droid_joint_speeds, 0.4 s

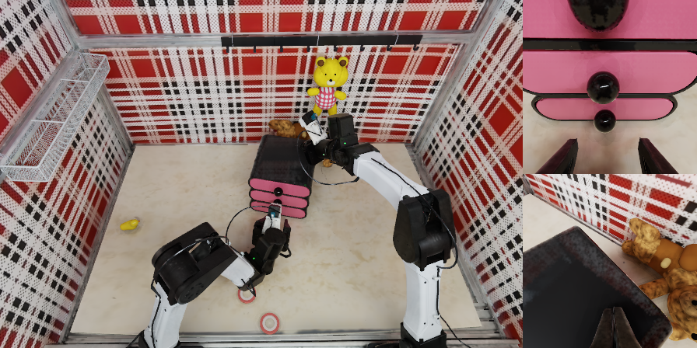R joints 18 121 103 -17 -15 -11, 563 -82 196, 67 48 -56, 59 -81 2, 0. L joints -50 116 43 50 -34 -13, 369 12 61, 91 -23 -34, -24 -97 1, 54. Camera -124 61 896, 63 -1 -77, -1 -100 0

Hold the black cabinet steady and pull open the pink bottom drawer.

[0.00, 0.00, -0.01, 0.00, 0.00, 0.01, 1.00, 0.00, 0.04, 0.00, 0.01, 0.00, 0.01, 0.40]
